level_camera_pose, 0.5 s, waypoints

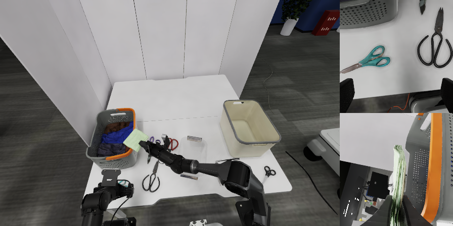R -159 676 423, -84 7 55, 15 98 11, 7. L -249 733 229, -1 88 48, 100 3 -4, 100. Camera 936, -2 73 69, 100 3 0
R460669356416507555515598511007 L438683307499588548600503496100

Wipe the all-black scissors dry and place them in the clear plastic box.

R475661359414508550523594524000 L443689316505594532600498491087
